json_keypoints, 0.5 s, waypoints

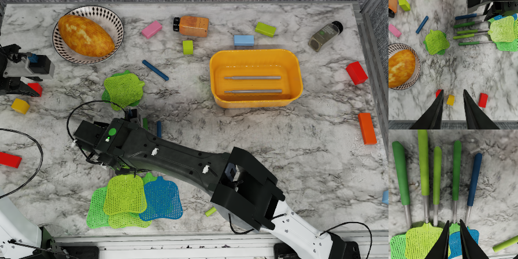R 234 104 43, 18 -10 -98, 13 -98 12, 17. L 371 337 183, 3 -41 -91, -100 6 -6, 33. Camera 6 -4 850, 36 -2 -93, -2 -100 2
{"right": {"points": [211.9, 116.0, 160.1, 231.5, 122.8, 40.4, 236.3, 86.1, 44.9]}, "left": {"points": [368.0, 387.1, 291.8, 344.5, 339.1, 181.1, 397.7, 335.7, 184.2]}}

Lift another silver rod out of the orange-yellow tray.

{"right": {"points": [325.7, -84.2, 220.3, 334.6, -40.5, 107.4, 360.4, -66.9, 105.3]}, "left": {"points": [368.0, 387.1, 291.8, 343.8, 339.1, 181.2, 397.9, 335.6, 184.2]}}
